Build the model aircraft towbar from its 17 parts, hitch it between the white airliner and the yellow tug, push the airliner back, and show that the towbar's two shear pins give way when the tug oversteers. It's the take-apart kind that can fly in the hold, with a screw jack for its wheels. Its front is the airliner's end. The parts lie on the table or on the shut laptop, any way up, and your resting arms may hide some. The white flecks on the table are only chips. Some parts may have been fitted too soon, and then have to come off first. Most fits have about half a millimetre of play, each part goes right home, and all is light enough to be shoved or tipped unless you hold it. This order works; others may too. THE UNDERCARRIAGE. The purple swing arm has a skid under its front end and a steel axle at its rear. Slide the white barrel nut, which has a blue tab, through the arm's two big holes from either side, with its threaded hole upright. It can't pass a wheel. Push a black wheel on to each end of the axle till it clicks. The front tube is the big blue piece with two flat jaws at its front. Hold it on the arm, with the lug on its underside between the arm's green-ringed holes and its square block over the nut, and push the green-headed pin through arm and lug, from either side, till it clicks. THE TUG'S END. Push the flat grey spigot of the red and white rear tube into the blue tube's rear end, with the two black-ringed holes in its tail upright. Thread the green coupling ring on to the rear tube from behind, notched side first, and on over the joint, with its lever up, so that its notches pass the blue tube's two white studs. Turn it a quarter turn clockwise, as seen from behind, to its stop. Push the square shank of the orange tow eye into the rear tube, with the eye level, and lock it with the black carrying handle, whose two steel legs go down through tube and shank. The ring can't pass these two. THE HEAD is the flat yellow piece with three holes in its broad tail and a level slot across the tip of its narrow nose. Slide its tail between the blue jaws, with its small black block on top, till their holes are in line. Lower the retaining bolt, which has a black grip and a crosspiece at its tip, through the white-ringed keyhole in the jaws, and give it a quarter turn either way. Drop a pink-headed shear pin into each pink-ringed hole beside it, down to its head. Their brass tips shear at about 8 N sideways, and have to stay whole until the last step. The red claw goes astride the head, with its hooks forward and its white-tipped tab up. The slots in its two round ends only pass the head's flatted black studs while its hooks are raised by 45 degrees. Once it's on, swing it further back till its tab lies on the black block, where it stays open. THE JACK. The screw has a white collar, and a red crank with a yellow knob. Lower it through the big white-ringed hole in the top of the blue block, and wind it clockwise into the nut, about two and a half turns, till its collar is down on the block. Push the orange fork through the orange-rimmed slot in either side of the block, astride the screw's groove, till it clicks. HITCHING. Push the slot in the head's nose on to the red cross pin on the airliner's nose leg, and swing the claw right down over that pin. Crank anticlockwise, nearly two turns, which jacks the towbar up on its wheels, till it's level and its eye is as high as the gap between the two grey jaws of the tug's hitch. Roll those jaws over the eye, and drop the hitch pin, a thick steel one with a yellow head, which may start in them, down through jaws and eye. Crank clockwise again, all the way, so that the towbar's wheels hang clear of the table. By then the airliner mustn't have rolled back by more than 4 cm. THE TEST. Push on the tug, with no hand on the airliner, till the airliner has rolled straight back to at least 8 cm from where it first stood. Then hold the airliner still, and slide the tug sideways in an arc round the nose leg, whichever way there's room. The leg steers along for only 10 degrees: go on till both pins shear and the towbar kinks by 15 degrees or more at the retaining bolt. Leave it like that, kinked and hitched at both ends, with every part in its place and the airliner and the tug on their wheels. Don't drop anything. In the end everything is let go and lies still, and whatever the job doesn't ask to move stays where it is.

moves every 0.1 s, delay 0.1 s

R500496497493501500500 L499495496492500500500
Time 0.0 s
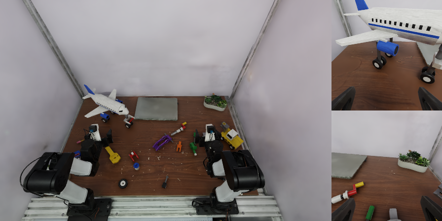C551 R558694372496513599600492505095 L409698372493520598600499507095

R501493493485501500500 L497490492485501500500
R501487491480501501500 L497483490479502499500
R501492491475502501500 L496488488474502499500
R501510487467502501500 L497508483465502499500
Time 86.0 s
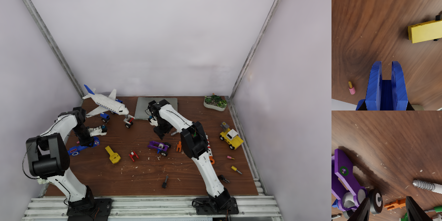C551 R501711370508599493568500573052 L393709354501600498549498413030

R535483511500525502494 L500487496
R539483511500527502494 L499491498
R542485510500528502493 L499496499
R540487509500528501500
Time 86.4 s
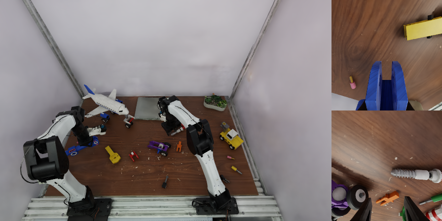C551 R515710376506599490585500552046 L394705353500600500550500413030

R538491507500528501495
R537493506501528501500
R538495504501528502495
R538495506502528502500
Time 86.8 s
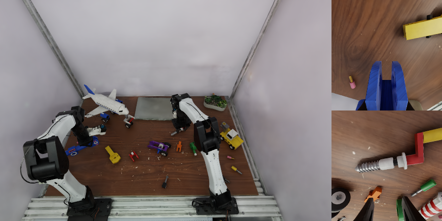C551 R527711377505599486595500530041 L394705353501600500550499413030

R523492506503520502500
R520493506504518502500
R518494503503517501500
R519494501503517501500
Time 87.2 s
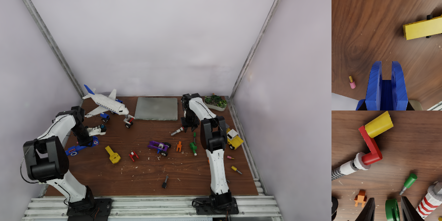C551 R538713378502599484600499509038 L394705353501600500550499413030

R514492503503513501500
R513491503503511501500
R510491502503509501500
R509491500503509501500
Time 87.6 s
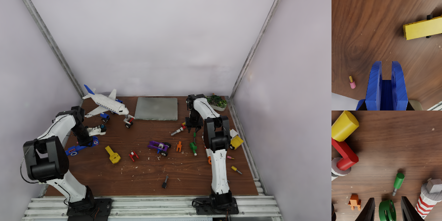C551 R544714379501599483600498496038 L394705353501600500550500413030

R508491500503508501500
R509490501503508501500
R508490502503507501500
R508490501503507501500
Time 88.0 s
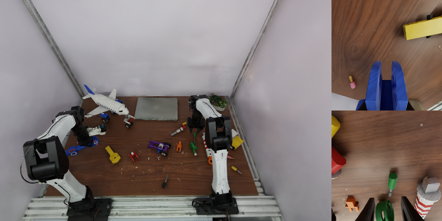C551 R547715378500598482600498491038 L394705353500600500550500413030

R507491500503507501500
R505490500503505501500
R502489501503504501500
R499489502504503501500
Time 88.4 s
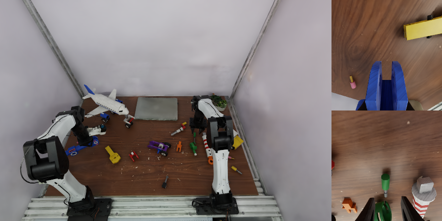C551 R549715377499598481599498486038 L394705353500600500550500413030

R499489502504502501500
R499489502504502501500
R499488502503502501500
R499490502503502501500
